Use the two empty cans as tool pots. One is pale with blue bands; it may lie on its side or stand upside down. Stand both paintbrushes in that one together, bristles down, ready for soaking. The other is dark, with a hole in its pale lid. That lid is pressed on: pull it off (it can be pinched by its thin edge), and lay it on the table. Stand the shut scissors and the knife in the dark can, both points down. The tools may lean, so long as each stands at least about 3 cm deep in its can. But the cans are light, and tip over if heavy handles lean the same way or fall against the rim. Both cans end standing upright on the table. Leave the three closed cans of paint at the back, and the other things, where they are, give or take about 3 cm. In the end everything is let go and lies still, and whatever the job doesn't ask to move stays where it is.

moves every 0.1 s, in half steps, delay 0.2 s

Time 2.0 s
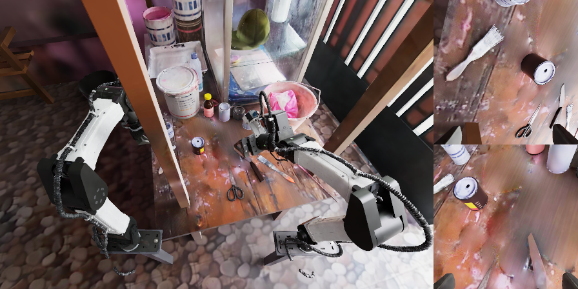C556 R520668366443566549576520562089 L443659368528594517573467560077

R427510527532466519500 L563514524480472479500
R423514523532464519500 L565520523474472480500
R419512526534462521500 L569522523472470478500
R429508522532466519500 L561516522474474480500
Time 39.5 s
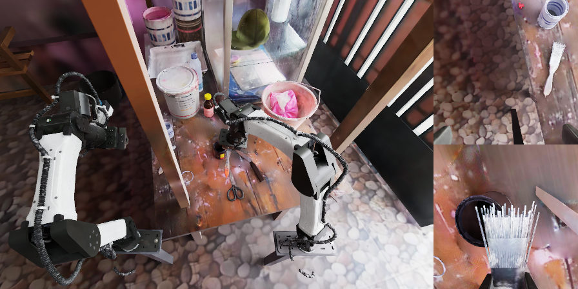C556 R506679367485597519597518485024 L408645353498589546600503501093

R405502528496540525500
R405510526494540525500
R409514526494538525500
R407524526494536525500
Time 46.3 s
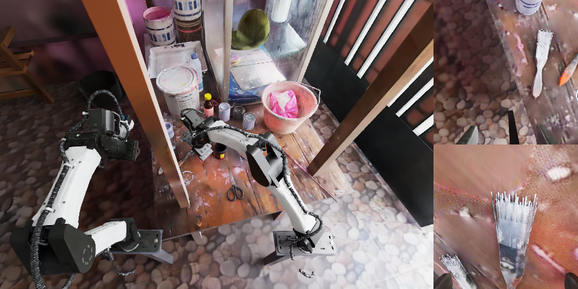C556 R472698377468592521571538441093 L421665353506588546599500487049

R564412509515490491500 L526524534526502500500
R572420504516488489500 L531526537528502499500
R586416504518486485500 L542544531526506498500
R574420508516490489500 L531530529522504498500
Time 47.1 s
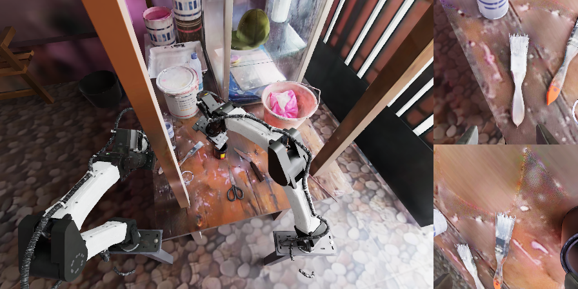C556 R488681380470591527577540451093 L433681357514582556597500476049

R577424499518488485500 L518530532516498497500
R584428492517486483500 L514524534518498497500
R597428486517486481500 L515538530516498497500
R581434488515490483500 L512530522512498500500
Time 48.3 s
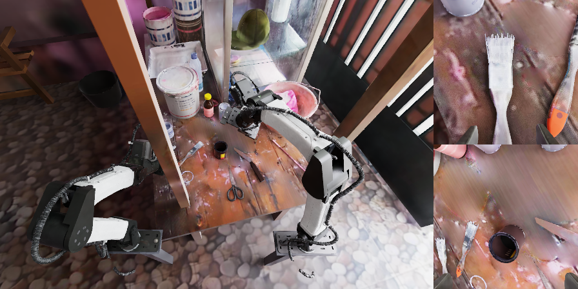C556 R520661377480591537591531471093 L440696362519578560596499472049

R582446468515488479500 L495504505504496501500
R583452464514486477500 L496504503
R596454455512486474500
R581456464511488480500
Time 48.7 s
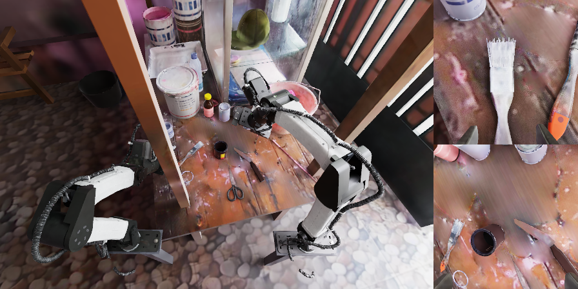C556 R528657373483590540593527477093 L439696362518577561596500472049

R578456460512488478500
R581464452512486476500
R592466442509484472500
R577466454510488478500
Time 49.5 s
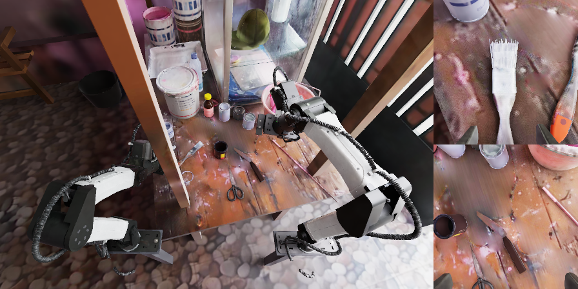C556 R548650362492589544599514490093 L439696362517576562596500473049

R552478461507492481500
R545482466505492483500
R540486471505494483500
R540488471504496485500
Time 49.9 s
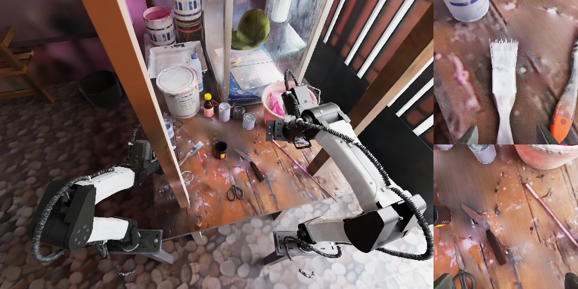C556 R554648358495589546600508495093 L439696362517576562596500473049

R536486472506496487500
R536482474506496487500
R536484474506498487500
R534484474506498487500
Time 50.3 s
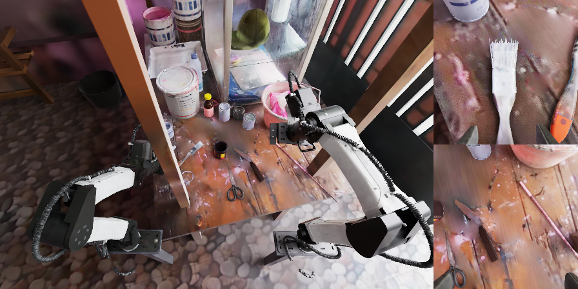C556 R557648355497589546600504497093 L439696362517576562596500473049

R530486477504498489500
R527486479505500491500
R524486484505500491500
R520488484505500493500
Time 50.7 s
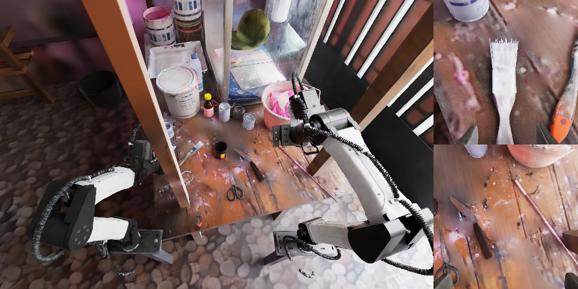C556 R559647354499588547600502499093 L439696362517576562596500473049

R520488484505500493500
R520488484505502493500
R516486489503502493500
R511492494
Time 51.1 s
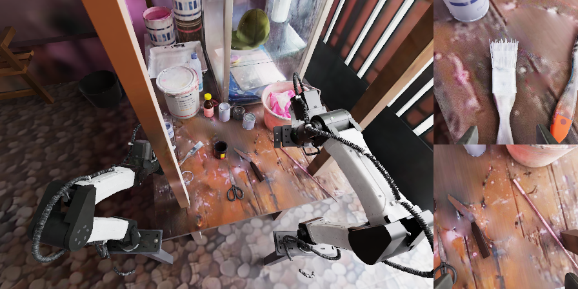C556 R560646352500588548600500499093 L439696362517576562596500473049

R506498499
hold
R498496502
R498496502
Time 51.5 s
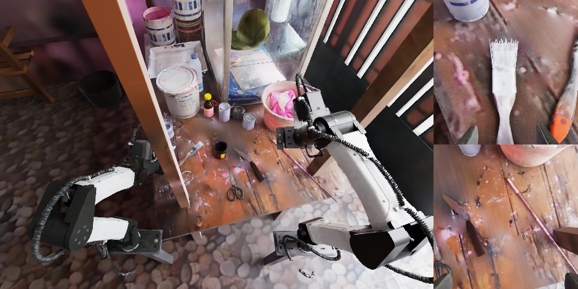C556 R562646351502588548600498498093 L439696362517576562596500473049

R496496503
R497496505
R497496505
R496496503
R496496503
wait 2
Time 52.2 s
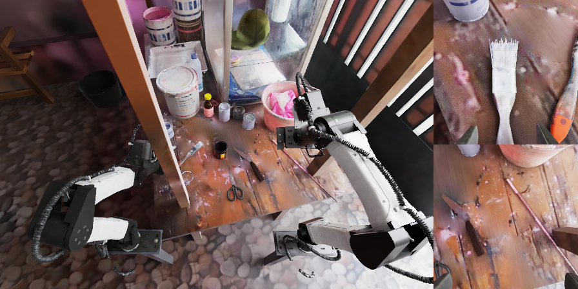C556 R562646352502588548600498498093 L439696362517576562596500473049

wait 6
L500506500
L500510500
L500518502
L501518508
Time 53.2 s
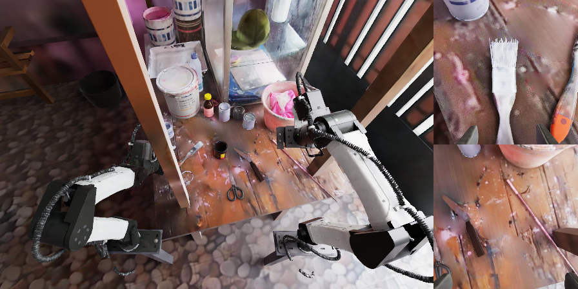C556 R562646352502588548600498498093 L439697362517577561596500473049

L502508514506498499500
L503500520510498498500
L504496522512498498500
L502500522510498498500
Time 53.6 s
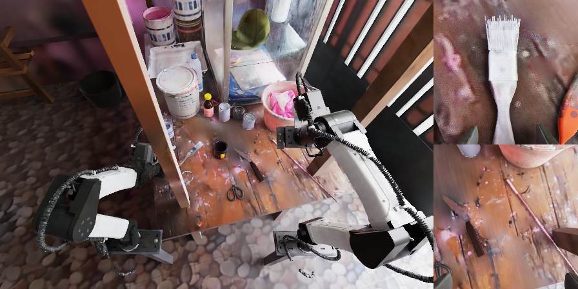C556 R562646352502588548600498498093 L439702360516580558596500473049

L501498520510498498500
L503498518510498498500
L502504514506498499500
L500504510
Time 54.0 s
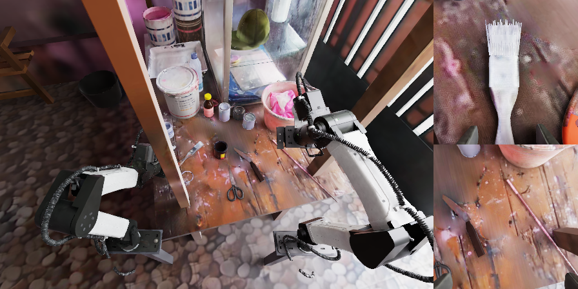C556 R562646352502588548600498498093 L439703362516578560596500473049

L499504506
L498504502502498500495
L498504500500498500495
L498504500500498500489
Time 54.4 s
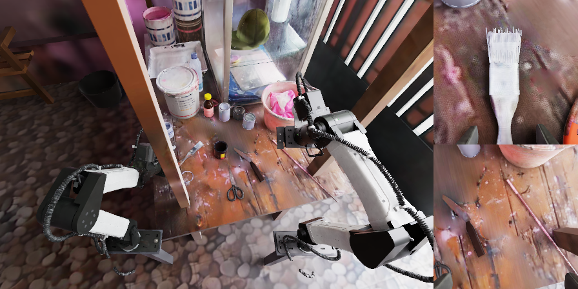C556 R562646352502588548600498498093 L439703363516577562596501474046

L498504500500498500489
L498504500500498500489
L498504498500500500489
L497504496500500500489
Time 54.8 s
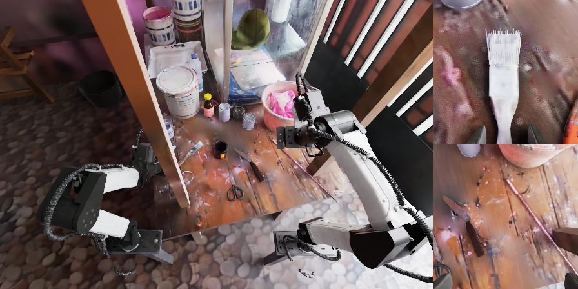C556 R562646352502588548600498498093 L439703364516577562597500474033

L497504496498500500489
L497504496498500500489
L497504496498500500489
L499504496498500500491
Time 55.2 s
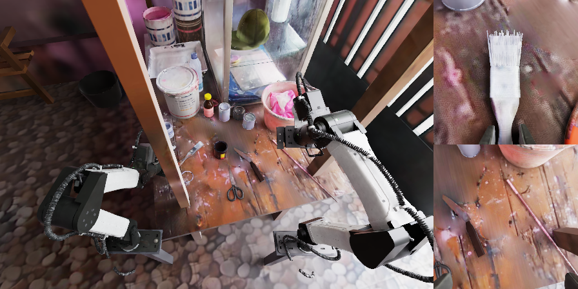C556 R562646352502588548600498498093 L439702364516576563597501474016

L499504496498500500493
L499504496496502499495
L499504496496502499495
L503504495496502499495
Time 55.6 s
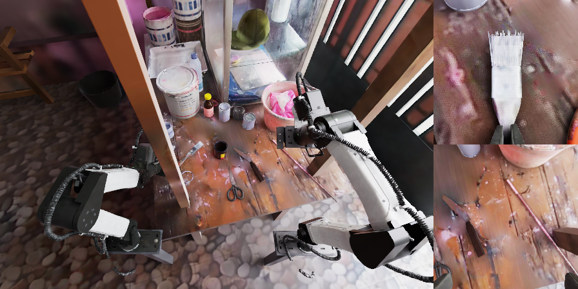C556 R562646352502588548600498498093 L439702364515576563597502475006

L505504495496502499495
L503504495496502499505
L503504495
L503504495
L504502497
L504502497
L504502497
L504502497
L502502498
L501502496
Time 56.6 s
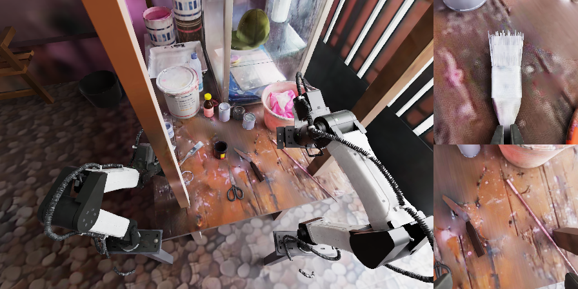C556 R562646352502588548600498498093 L439702364516576563597501474006

L501502496
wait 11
L498486498
L498472498
L498450502505504505500
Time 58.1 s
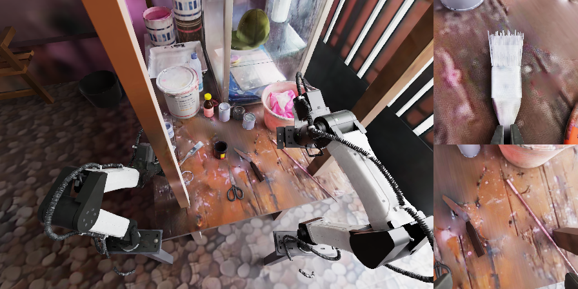C556 R562646352502588548600498498093 L439702363517577562596500474006

L498430513514506510500
L497414531529510517500
L497398553545514525500
L499384575558518531500
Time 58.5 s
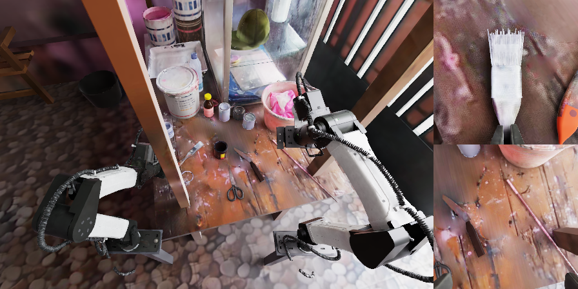C556 R562646352502588548600498498093 L439701359516582555596501471006

L499372587567518533500
L498366596567518537500
L499376589562512528500
L500368593564512528500
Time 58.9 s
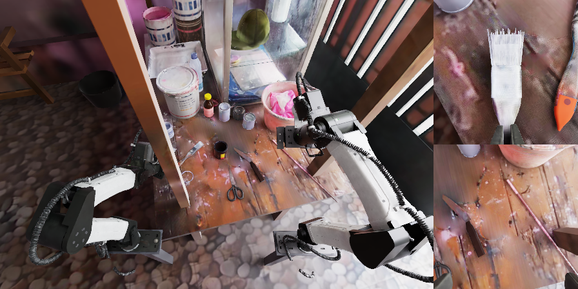C556 R562646352502588548600498498093 L438697360512579560590517460006

L500380585560506518500
L503372591557510525500
L505378586554506517500
L505372590553508525500
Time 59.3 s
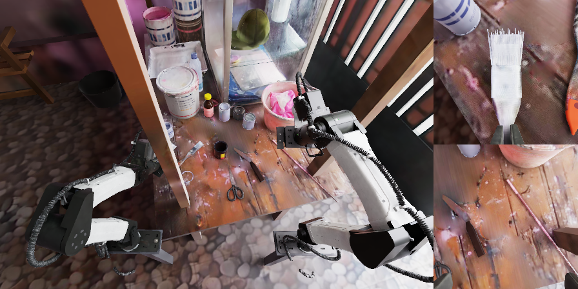C556 R562646352502588548600498498093 L438694363508576564584530454006

L500382585542512533500
L499386587536514543500
L496392586530516548500
L495406578525516551500
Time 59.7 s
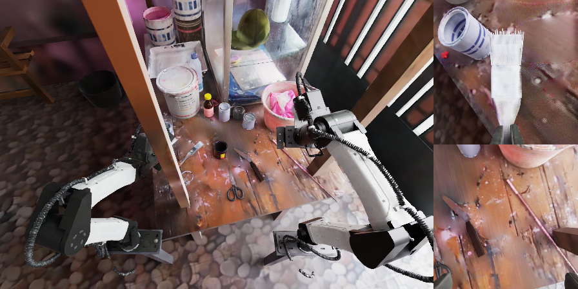C556 R562646352502588548600498498093 L439685370504571570574545450006

L494414570519516554500
L492414570519518554500
L492412570517518554500
L492412570517518554500
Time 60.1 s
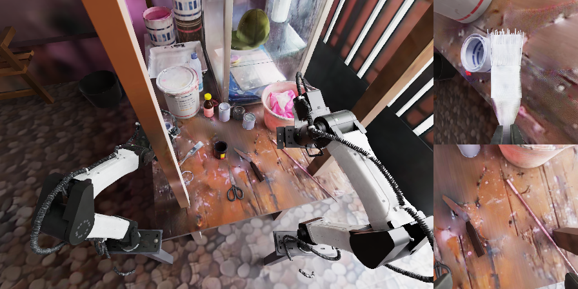C556 R562646352502588548600498498093 L439680376495573568555559441006

L494412570515518552500
L493414568515520552500
L493416568513520553500
L493418566511520553500
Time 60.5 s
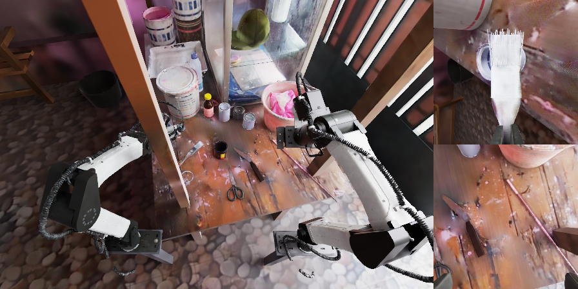C556 R562646352502588548600498498093 L438674382486574565529566431006

L493418566509520551500
L493418564509520551500
L493420564509520551500
L494422562507522552500
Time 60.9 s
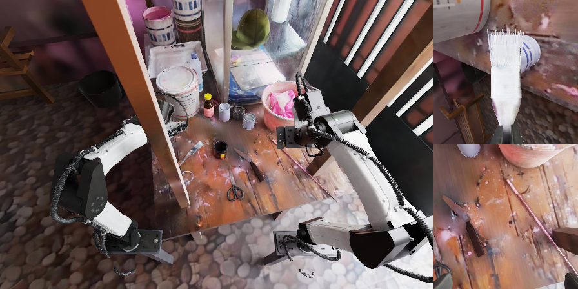C556 R562646352502588548600498498093 L438669388477575562504565424006

L494428560502520550500
L494432558500520549500
L493440552494518546500
L492450548489518544500
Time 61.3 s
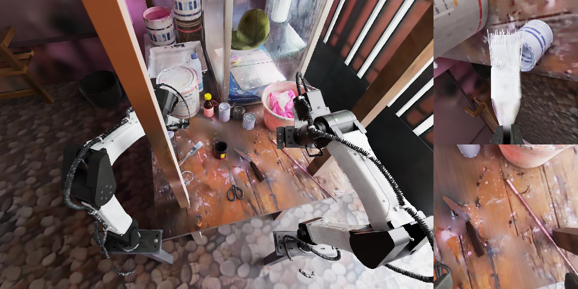C556 R562646352502588548600498498093 L438666392470575559483557420006

L493456544487516543500
L493460542485516543500
L494462538483518543500
L492464538481518542500
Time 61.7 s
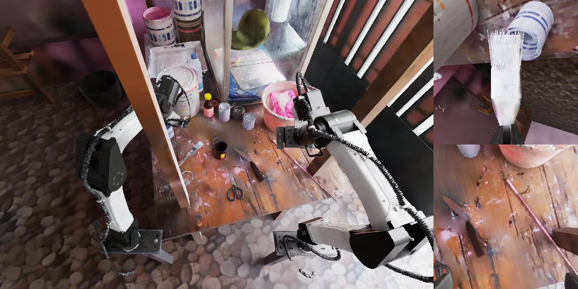C556 R562646352502588548600498498093 L437664397461578550463537414006

L492466536479520542500
L490468534477520542500
L491476528480518538500
L492482524484516535500
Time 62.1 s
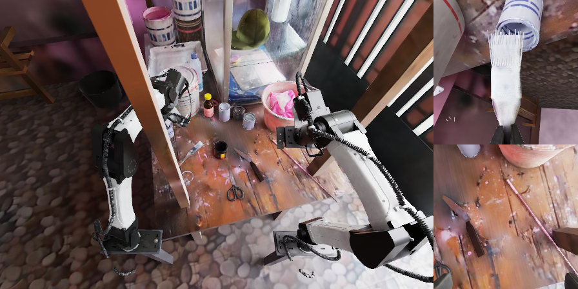C556 R562646352502588548600498498093 L437664401454579541451515414006

L491482520493512528500
L493484521500510522500
L496486523507506517500
L497482529513506514500
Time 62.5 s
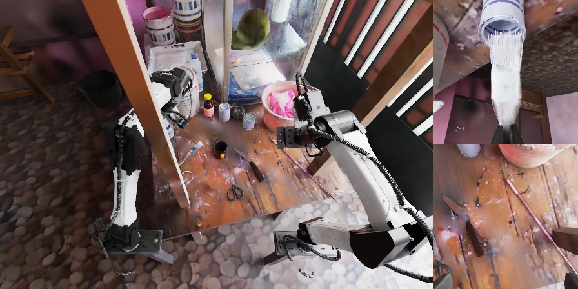C556 R562646352502588548600498498093 L436665400449579533445500417006

L499480531514504512500
L501480530516502511500
L501480530516502509500
L501478532518502509500
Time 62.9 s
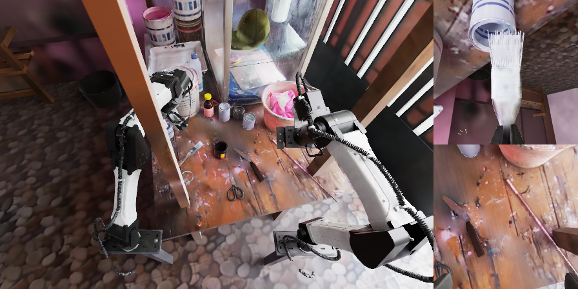C556 R562646352502588548600498498093 L436666400448579533444497417006

L501476532518502509500
L501478532517502507500
L503482528517500505500
L502488522513500502500
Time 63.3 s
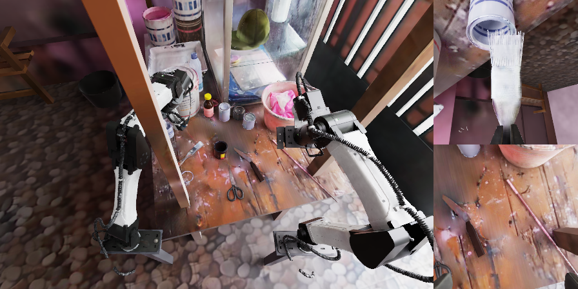C556 R562646352502588548600498498093 L436665401446577534443497418006

L502492514508500501500
L501496508
hold
hold
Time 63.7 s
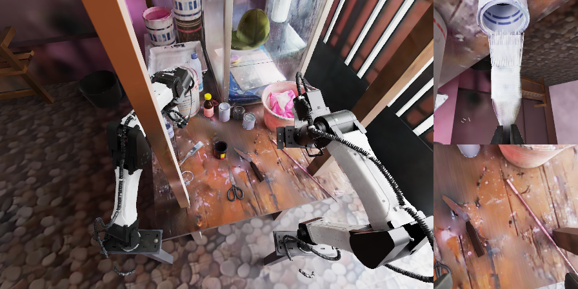C556 R562646352502588548600498498093 L436663403445574538443500418006

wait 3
L502506498
L502508498
L501512496
L501516496
L501516494
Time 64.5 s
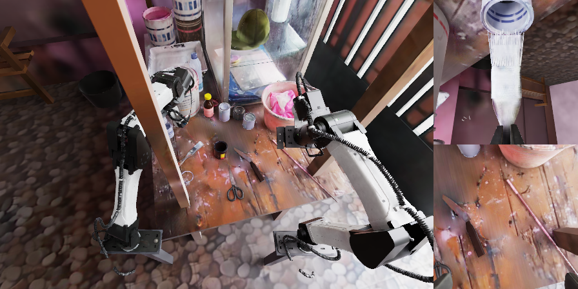C556 R562646352502588548600498498093 L436664404445574539443501418006

L501510494
L501506494
L499506492
L499506492
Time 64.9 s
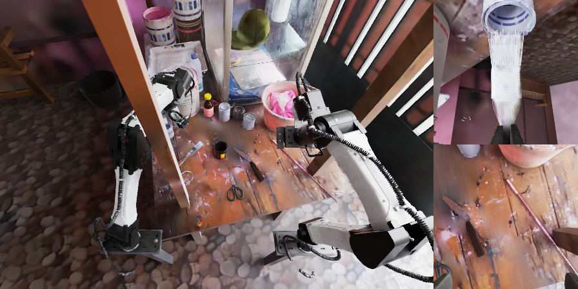C556 R562646352502588548600498498093 L436665404445574539443501418006

L499506492
L499502492
L499498496
L501494496
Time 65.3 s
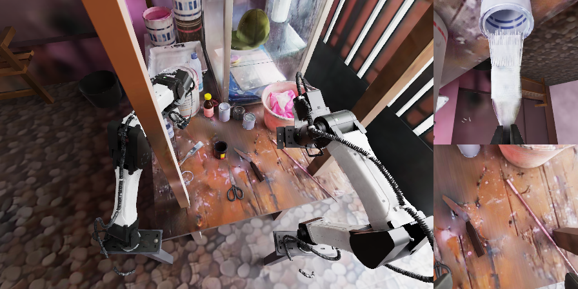C556 R562646352502588548600498498093 L436666403445574538443499418006

L502490498
L502490498
L500490498
L500490498
L500490498
L500490498
L500490500
L500492500
L500494500
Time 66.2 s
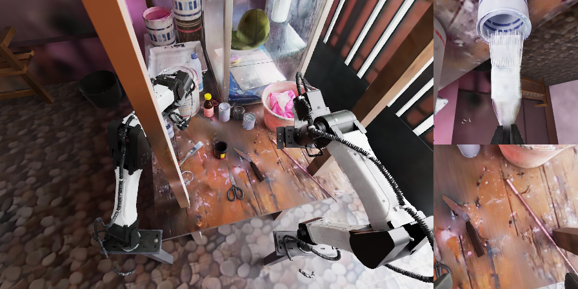C556 R562646352502588548600498498093 L436666403445574538443499418006

hold
hold
hold
hold
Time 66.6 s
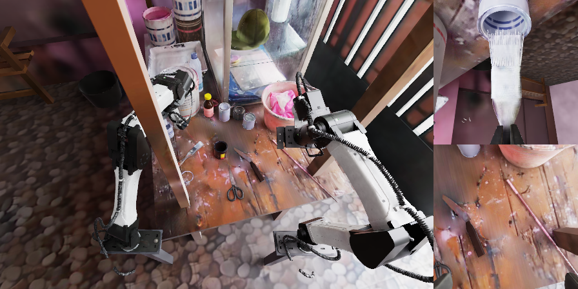C556 R562646352502588548600498498093 L436666403445574539443500418006

L500502502
L501504504
L501510504
L499516506
L499522506
L499526504
L498522502
L497522505
L497522505
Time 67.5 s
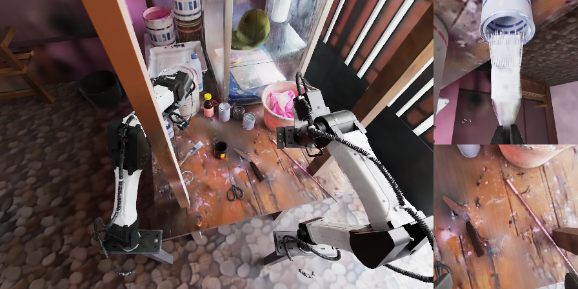C556 R562646352502588548600498498093 L436668404445574539443500418006

L496522503502500500500
L496522503
L496520503
L497514507
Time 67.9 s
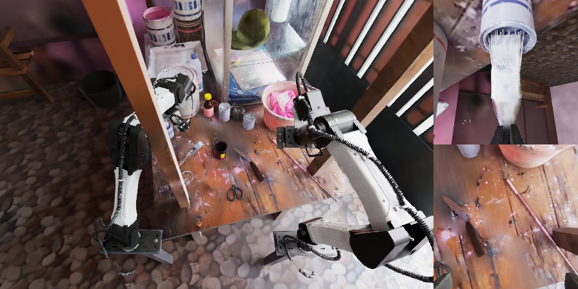C556 R562646352502588548600498498093 L436671403445574538443500418006

L497516505
L495518505
L494518503
L494520503
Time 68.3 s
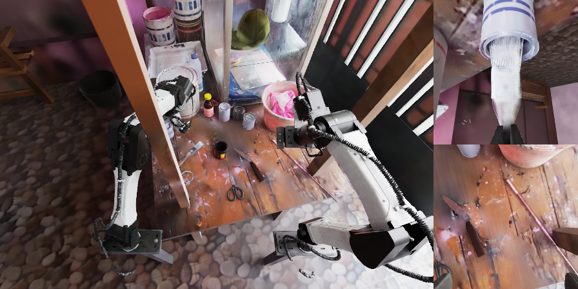C556 R562646352502588548600498498093 L437673404446574539443501418006

L494520503
L494518503
L494518503
L494520503
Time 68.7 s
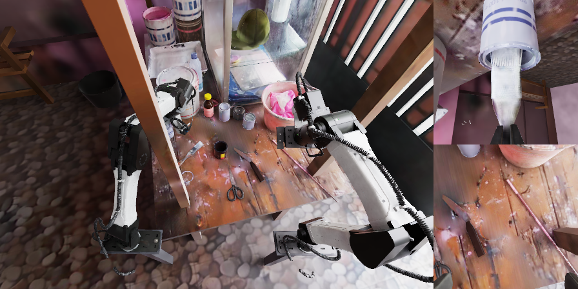C556 R562646352502588548600498498093 L437676404446574539443501418006

L494520503
L494520503
L494522503
L492522501
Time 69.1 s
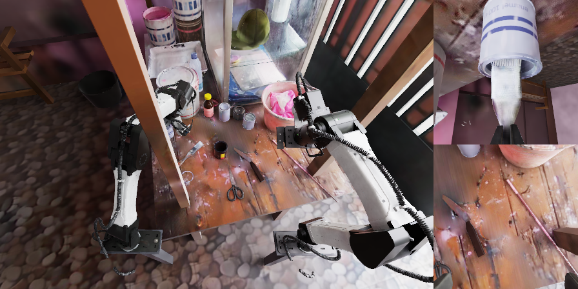C556 R562646352502588548600498498093 L437678404446574540443502418006

L492520501
L494518501498500500500
L494514501
L494512501
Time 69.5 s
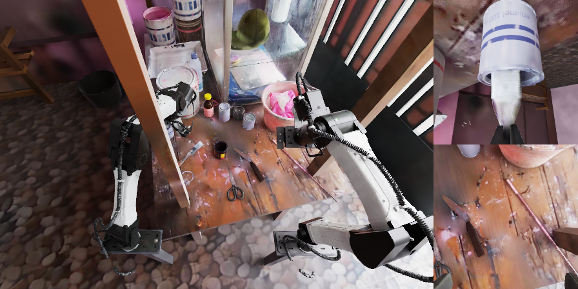C556 R562646352502588548600498498093 L437680404446574540443502418006

L494512499
L494512499
L494512499
L494510499
L494510499
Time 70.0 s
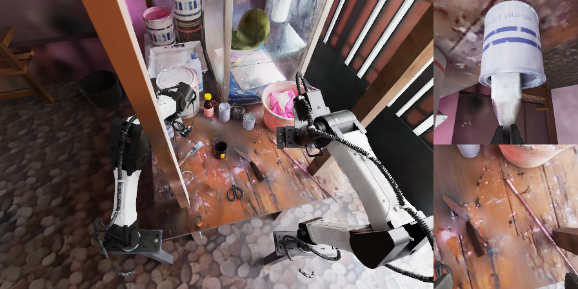C556 R562646352502588548600498498093 L437680404446574540443502418006

L494508499
L494506501
L496504501
L496504501
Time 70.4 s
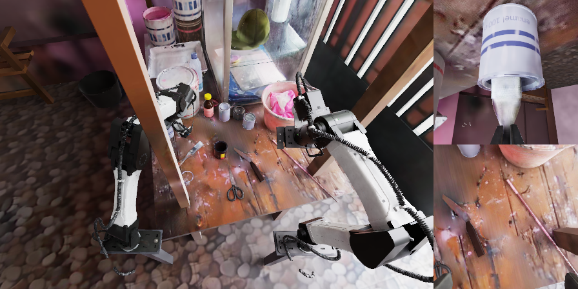C556 R562646352502588548600498498093 L436681404446574540443502418006

L498504500
L500504500
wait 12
L500504500498500500523
L500504500498500500523
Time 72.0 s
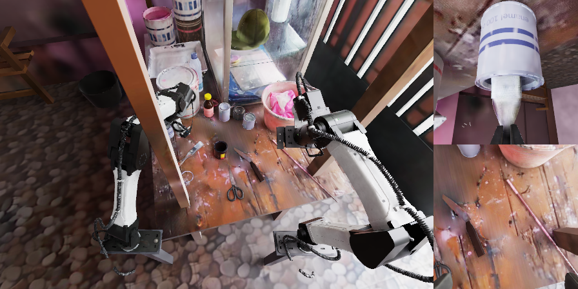C556 R562646352502588548600498498093 L436681404446574539442502418010

L500502500498500500514
hold
hold
hold
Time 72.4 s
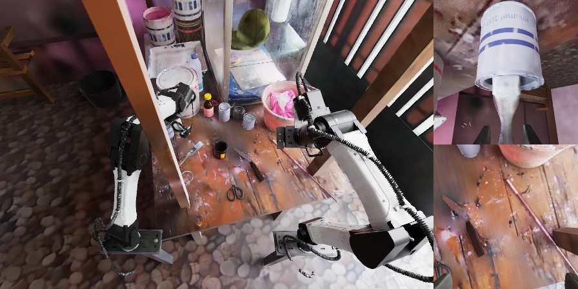C556 R562646352502588548600498498093 L436681404446574539442502418028

L510488496
L518476489
L529464477500498498520
L532462464501494494520
